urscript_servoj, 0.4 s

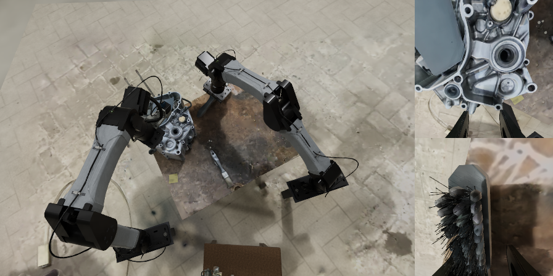R joints 27 149 137 -69 0 84, 474 -94 20, 12 7 -99, -83 -54 -14, 50. L joints -27 99 90 -71 2 24, 313 174 164, 13 -10 -99, -78 -62 -4, 37. Camera 1 31 865, 34 -4 -94, -30 -95 -7
servoj([0.4781, 2.6090, 2.3890, -1.2048, -0.0053, 1.4734]) # right
rq_move(116) # right
servoj([-0.4739, 1.7327, 1.5755, -1.2462, 0.0312, 0.4229]) # left
rq_move(152) # left

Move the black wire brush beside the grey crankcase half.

servoj([0.4848, 2.5158, 2.3316, -1.2027, 0.0012, 1.4647]) # right
servoj([-0.3815, 1.9184, 1.8378, -1.3172, 0.1351, 0.2984]) # left
rq_move(150) # left
